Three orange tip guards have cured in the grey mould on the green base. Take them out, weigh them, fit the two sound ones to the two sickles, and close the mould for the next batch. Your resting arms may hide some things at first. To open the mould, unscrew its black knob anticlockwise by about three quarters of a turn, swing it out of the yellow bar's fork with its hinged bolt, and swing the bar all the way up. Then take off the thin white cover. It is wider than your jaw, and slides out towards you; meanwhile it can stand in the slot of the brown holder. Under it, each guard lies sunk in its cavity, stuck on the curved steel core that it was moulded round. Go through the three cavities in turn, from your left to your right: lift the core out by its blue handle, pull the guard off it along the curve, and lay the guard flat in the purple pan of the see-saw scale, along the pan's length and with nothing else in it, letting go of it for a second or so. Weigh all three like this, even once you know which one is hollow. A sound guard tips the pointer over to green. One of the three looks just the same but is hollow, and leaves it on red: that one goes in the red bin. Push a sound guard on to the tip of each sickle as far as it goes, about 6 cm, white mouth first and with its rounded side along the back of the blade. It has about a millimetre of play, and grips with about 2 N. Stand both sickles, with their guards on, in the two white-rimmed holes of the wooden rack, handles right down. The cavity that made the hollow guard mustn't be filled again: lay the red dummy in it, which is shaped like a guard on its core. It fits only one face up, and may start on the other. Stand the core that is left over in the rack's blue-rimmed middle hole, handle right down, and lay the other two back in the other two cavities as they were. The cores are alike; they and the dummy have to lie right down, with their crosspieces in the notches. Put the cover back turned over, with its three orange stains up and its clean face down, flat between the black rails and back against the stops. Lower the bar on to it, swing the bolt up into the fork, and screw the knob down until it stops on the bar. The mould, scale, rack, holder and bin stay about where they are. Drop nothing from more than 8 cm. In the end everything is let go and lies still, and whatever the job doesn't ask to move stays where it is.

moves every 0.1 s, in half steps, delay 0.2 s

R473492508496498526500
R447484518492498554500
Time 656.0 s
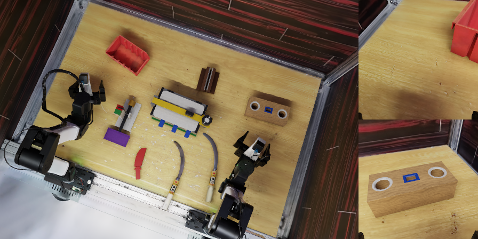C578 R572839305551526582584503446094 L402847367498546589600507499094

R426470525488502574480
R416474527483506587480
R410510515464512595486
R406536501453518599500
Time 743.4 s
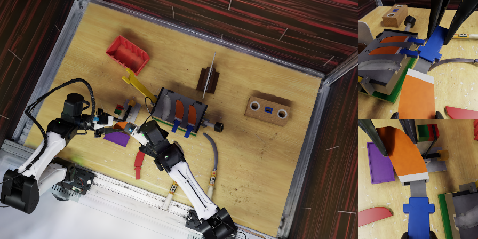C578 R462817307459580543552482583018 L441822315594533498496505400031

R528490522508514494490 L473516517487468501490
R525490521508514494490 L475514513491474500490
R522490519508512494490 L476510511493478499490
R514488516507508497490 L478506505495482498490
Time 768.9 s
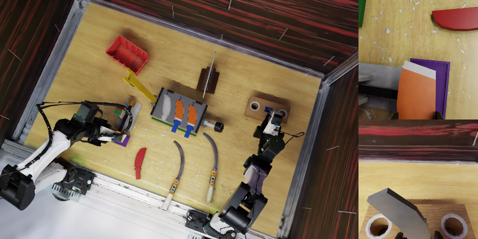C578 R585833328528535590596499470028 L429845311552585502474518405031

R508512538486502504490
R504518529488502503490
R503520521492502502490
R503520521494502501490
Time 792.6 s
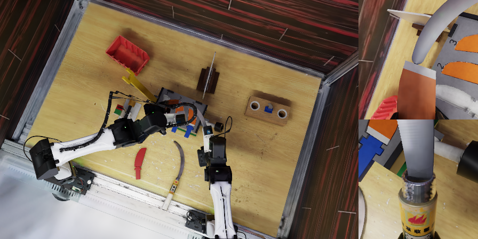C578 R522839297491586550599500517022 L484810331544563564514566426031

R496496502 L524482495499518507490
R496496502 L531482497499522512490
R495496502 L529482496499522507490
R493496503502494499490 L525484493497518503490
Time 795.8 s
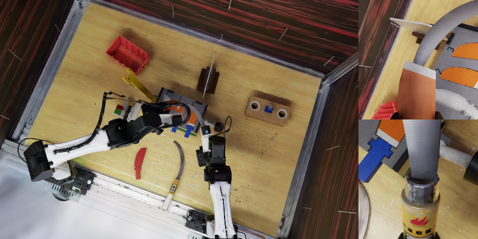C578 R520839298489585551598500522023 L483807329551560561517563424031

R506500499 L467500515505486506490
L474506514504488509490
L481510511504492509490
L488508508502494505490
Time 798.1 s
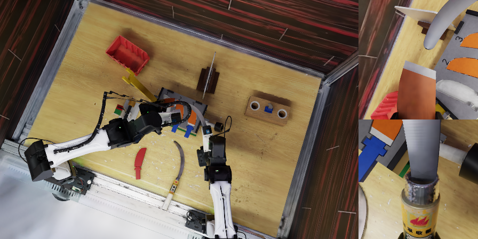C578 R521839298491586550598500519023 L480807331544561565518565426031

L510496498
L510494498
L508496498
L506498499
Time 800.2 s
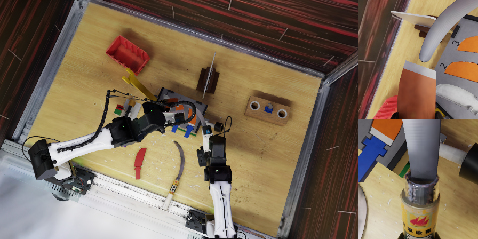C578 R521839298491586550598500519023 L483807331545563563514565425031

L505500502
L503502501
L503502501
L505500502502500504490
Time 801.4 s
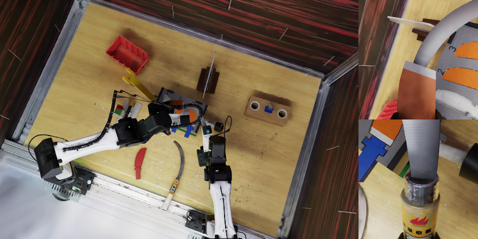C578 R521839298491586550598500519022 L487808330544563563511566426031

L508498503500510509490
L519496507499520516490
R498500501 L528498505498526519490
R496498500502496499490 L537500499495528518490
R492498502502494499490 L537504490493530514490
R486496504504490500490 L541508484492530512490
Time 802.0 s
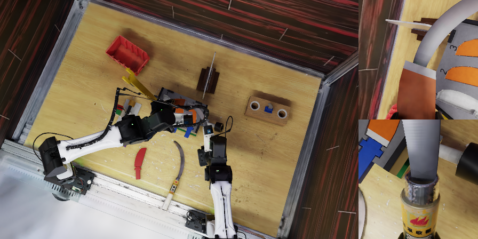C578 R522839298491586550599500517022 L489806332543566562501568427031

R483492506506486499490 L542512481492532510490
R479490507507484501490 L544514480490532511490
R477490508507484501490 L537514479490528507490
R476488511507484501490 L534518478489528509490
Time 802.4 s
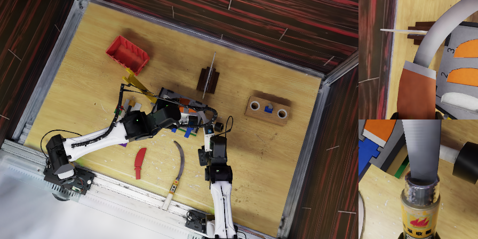C578 R522839298492586550599500516022 L493806332543570557488567427031

R476486511510484502490 L529520478490526511490
R477486513510484502490 L530520480490526511490
R477484513510486502490 L528522479491526513490
R477484513510486502490 L528522479489528514490
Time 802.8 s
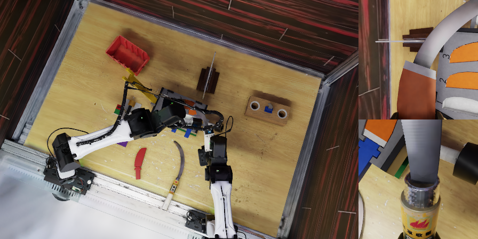C578 R522839298492586550599500517023 L497806331544573552477565428031

R477484513510486502490 L524522480490524511490
R478484514510486502490 L521522479489522509490
R478484514510486502490 L518522481488520508490
R480484514510488502490 L518522481489516505490
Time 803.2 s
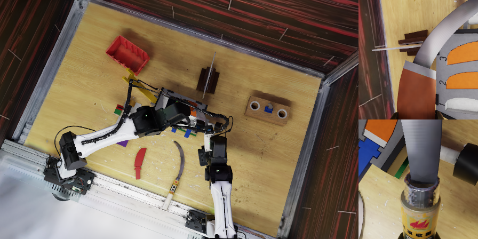C578 R522839298492586551599499517023 L499806330542576549466563430031

R482484513510488502490 L517520484489512501490
R485486511508490503490 L515520484488510499490
R487486510508492503490 L518518485489510496490
R487486510508494503490 L519518485489510496490
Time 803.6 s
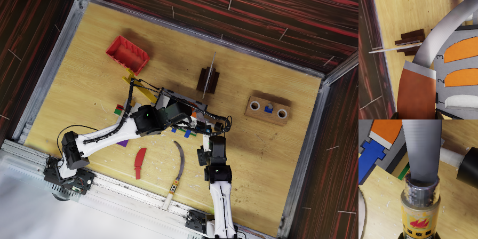C578 R521838299491585551598499519023 L499807330541578547461561431031

R489486509508494503490 L519516485489510496490
R489488509506494504490 L521516484489510496490
R491488509506494504490 L520514482491508495490
R491488509505496502490 L520514482491508495490
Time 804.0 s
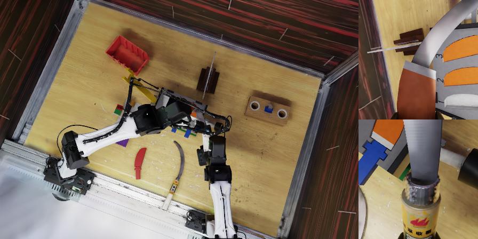C578 R521838299490585551598499520023 L499807330540579546461561431031

R491488509507496501490 L522514481491508495490
R493488508507496501490 L522514481491508495490
R494492507505498502490 L519512483492506497490
R497494503503498501490 L516512486494506496490
R502498499500502500490 L511510491495504498490
R505502496497504499490 L506508495497502497490
R505502496 L506508495
R505502496 L506508495
R505502496 L506508495
R505502496 L506508495
R505502496 L506508495
R505502496 L506508495497502499514
R505502496 L506506495497502499507
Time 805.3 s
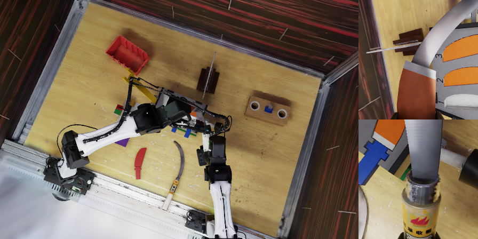C578 R521838299490585551598499520023 L499807331541579546460560431031

R505502496 L506506495497502499505
R518508492495512498490 L496506500
R529516487491516495490 L486502504502496505500
R526518486491514495490 L485500505502496505500
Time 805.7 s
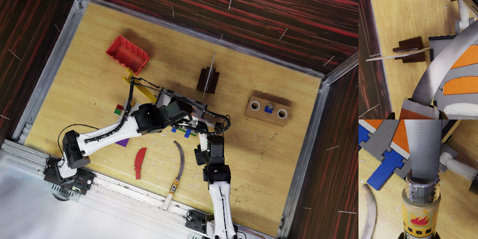C578 R518836300485583553597501526023 L501808330544579543460560430038

R522518486491514495490 L485500505502496505500
R518516487492512497490 L486500504502496505518
R514516487493508499490 L487500501502496504518
R508514490493504499490 L490498502502498504511
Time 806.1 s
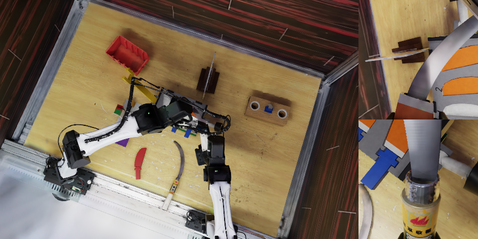C578 R519837300488584553597499523023 L501809330544579542460560430041

R503512492 L494496501
R497510493 L498492501
R496508495 L500492500
R497506497 L494476492
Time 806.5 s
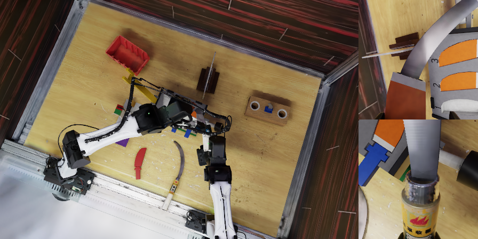C578 R521837299491585552598499520023 L500810330541580543459559430055

R497504499 L486462484
L482452480
L486448484501498493500
L484444485500498491500
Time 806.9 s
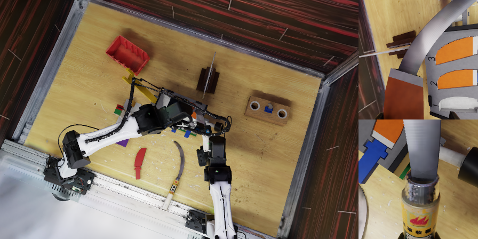C578 R521838298491586551598499520023 L499810329539581543458557430055

L486446489500498491500
L486450489501498493500
L489452490501498493500
L488454488501498493500
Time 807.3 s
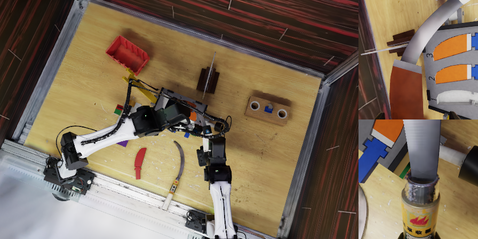C578 R521838298491586550598499520023 L497806327539581543458557430055

L487454491501498493500
L487454491501498493500
L490456493502498490500
L493462494502498490500
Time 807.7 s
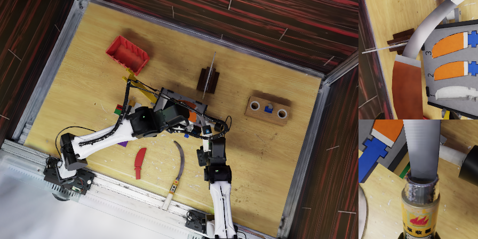C578 R521839298491586550598499520023 L496804325539582543457557430055

L494466496502500490500
L495472498501500493500
L497478497501500493500
L497480499
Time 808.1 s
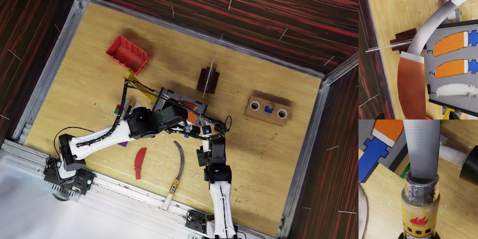C578 R521839298490586550598499520023 L495801325540581543458558430055

L497482499
L499486498
L502496499
L503502501
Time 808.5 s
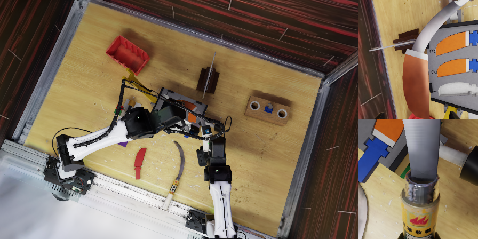C578 R521839298490586550598499520023 L494799324542580544459559431055

L503506501
L503504501
L503504501
hold
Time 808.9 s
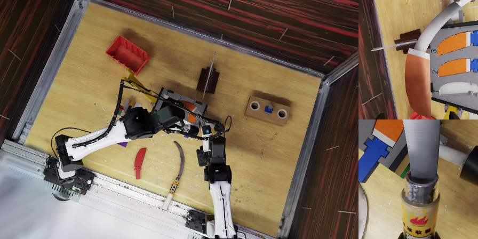C578 R521839298490586550598499520023 L494798324542579544460560431055

hold
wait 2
R542490514509516496490
R583482528516530493490
R619472538525544488490
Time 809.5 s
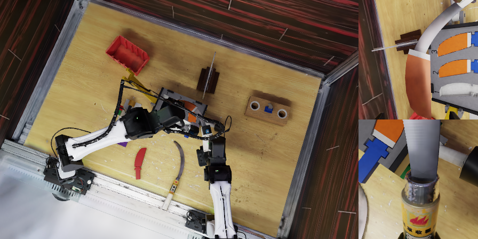C578 R521838298490586551598499520023 L494798324542579544460560431055

R631466541530548484490
R627456543537548479490
R626446544544550476490
R627442543558548478490
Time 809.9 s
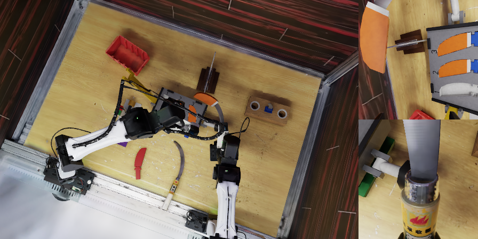C578 R537835303505580560600494500023 L494798324542579544460560431055

R631438541570546481490
R637430541577548487490
R636414548581550489490
R615422549573544491490
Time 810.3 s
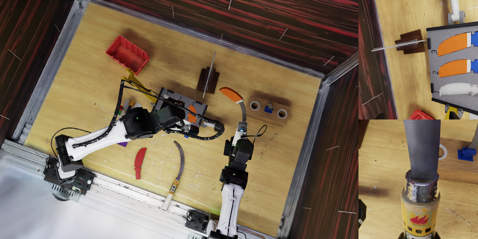C578 R556832308526564572596488476022 L494798324542579544460560431055

R593444539561536494490
R558480522544526495490
R537506509531518497490
R521502503523512498490
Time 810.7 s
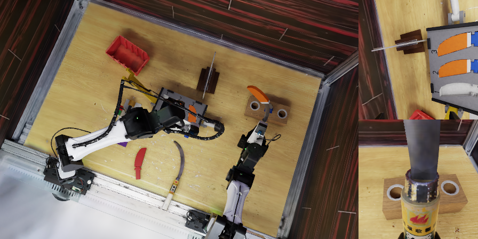C578 R571828314542542581590494456022 L494798324542579544460560431055

R518488501519510498490
R518470501516510497490
R515470500514510498490
R514480498510510498490
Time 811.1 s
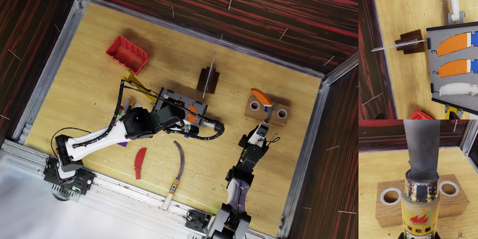C578 R573832315544537582588497453022 L494798324542579544460560431055

R514482496510508498490
R512484497508508498490
R509492496504506500490
R505498496
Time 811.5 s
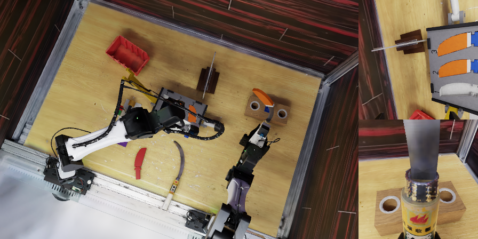C578 R574829315546533582587498451022 L494798324542579544460560431055

R503500497
hold
hold
hold
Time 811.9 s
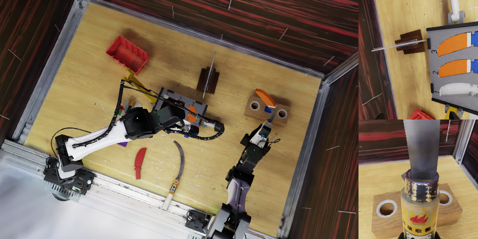C578 R575828315548531582586499449022 L494798324542579544460560431055

hold
R495498528
R494498560
R496496568498500501490
R492494585496498502490
R493494587
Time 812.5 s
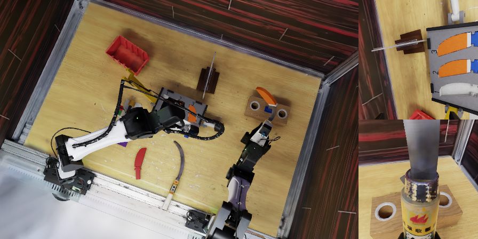C578 R576828318549532581586499449022 L494798324542579544460560431055

R494498579495500504490
R493506576494502505490
R493512567494502505490
R492512565493502503490
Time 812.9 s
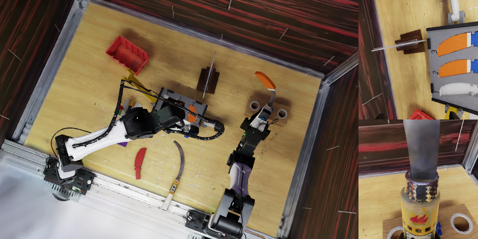C578 R576826331549531582586499449022 L494798324542579544460560431055

R494512553493500503490
R497520541493500503490
R498526534
R498530529
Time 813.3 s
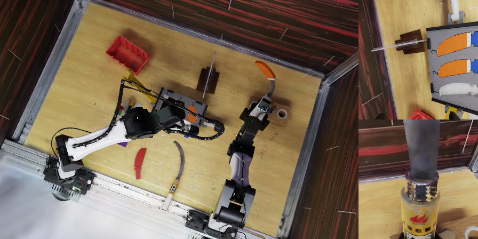C578 R575826339549533581586500448022 L495798324542579544460560431055

R495530528
R495518527
R494512525
R493512523
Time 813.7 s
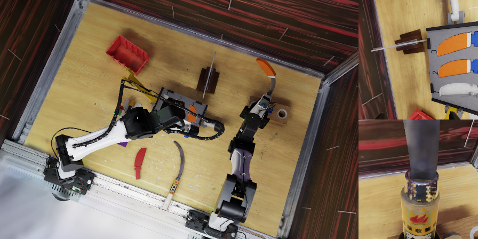C578 R576831341549536579585499448022 L495798324542579544460560431055

R493514523
R493512523
R492506521
R491502519
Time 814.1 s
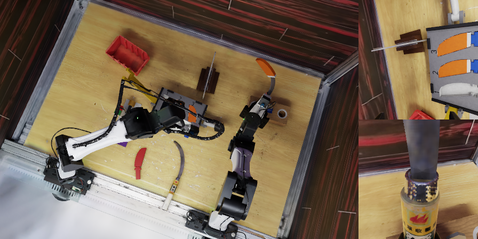C578 R577833341549536579585499448022 L495798324542579544460560431055

R490502518
R492502517
R492502517
R492502517
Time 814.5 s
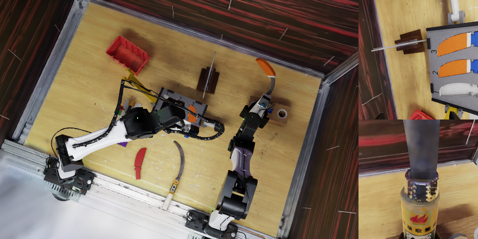C578 R577833342549536579585499448022 L495798324542579544460560431055

R494502511
R498500505
hold
R503496501
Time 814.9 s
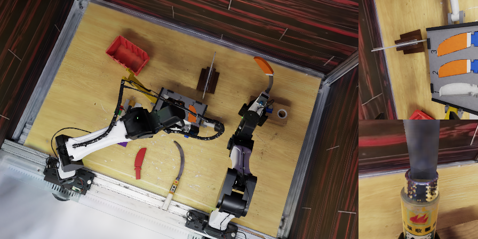C578 R576834344548536580586499449022 L495798324542579544460560431055

hold
hold
hold
hold
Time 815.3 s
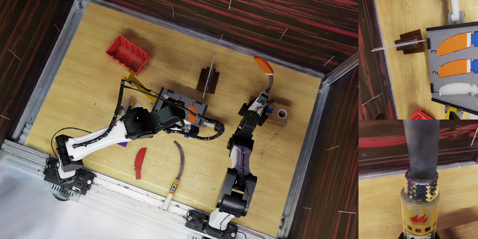C578 R576833344548535580586499449022 L495798324542579544460560431055

R498506501
R496512502
R496518502505500498490
R494522501510500493490
R493520499510500493490
R491522491512500492490
R490528487511498491490
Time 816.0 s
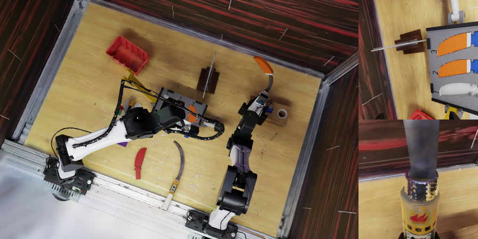C578 R576834345549531581585500448022 L495798324542579544460560431055

R488532483515498489490
R490530487507498490490
R491530489499498494490
R491530489494498496490
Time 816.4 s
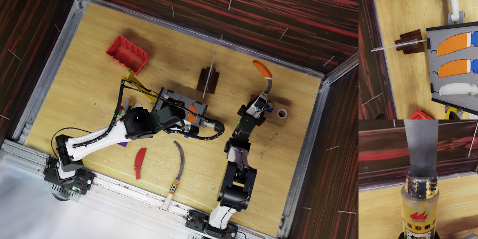C578 R575834345551521583585502447022 L495798324542579544460560431055

R491532489490496498490
R491530489490496498490
R491532489490496498490
R493526490491498500490
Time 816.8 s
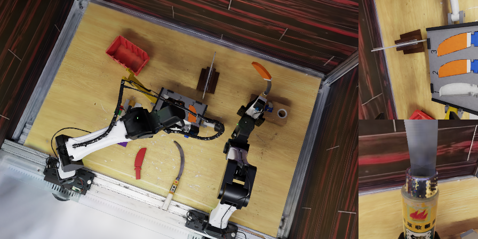C578 R575834344552518584585502447022 L495798324542579544460560431055

R495518494494498501490
R497518493494498501490
R498516495494500501490
R498516495494500501490
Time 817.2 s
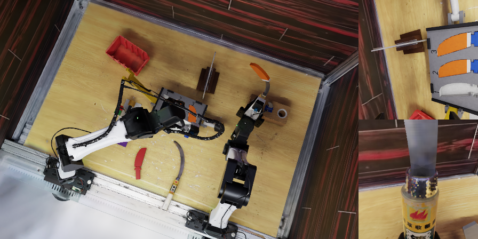C578 R575835344551518584585500448022 L495798324542579544460560431055

R498514496495500502490
R498514496495500502490
R498514496
R499512498
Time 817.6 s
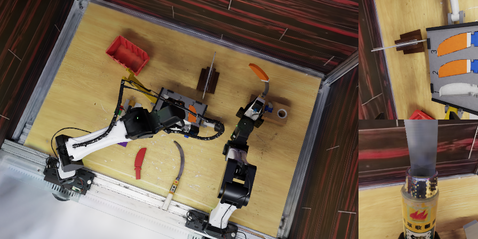C578 R574836344551518584586500448022 L495798324542579544460560431055

R499508498
R500504500
hold
hold
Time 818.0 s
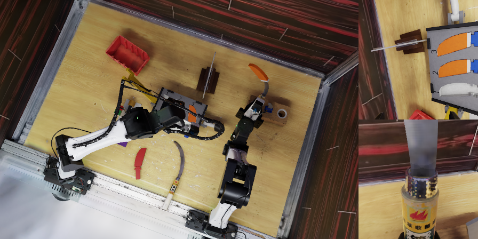C578 R574837343551520584586499448022 L495798324542579544460560431055

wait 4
R501496502
hold
R500508500504500498490
R499518498505500498490
R498524496507500497490
R499512498509500496490
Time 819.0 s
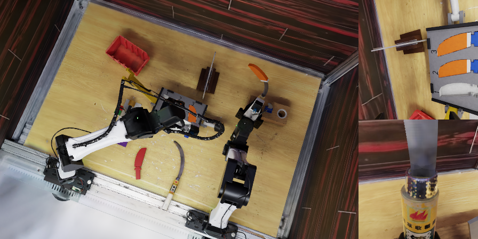C578 R574839343551522584586499448022 L495798324542579544460560431055

R499500498511500495490
R502498499511500495490
R502502499511500495490
R500502500511500495490
